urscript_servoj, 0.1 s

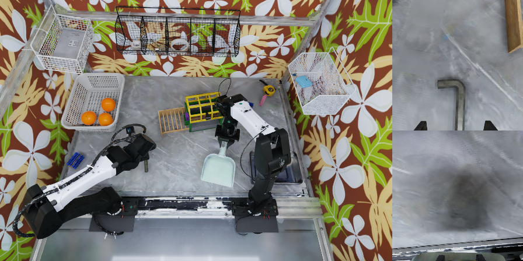R joints 22 105 85 -84 -10 34, 248 -171 116, -28 7 -96, -22 -98 -1, 24. L joints -43 59 41 -47 -30 -49, 223 209 126, 60 11 -79, 19 -98 0, 45. Camera -161 -26 981, 49 -2 -87, 0 -100 2
servoj([0.3815, 1.8296, 1.4901, -1.4733, -0.1697, 0.5872]) # right
rq_move(188) # right
servoj([-0.7491, 1.0319, 0.7100, -0.8218, -0.5167, -0.8632]) # left
rq_move(131) # left

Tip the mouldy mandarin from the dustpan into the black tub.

servoj([0.3983, 1.8908, 1.4599, -1.4232, -0.2048, 0.6494]) # right
rq_move(255) # right
rq_move(128) # left
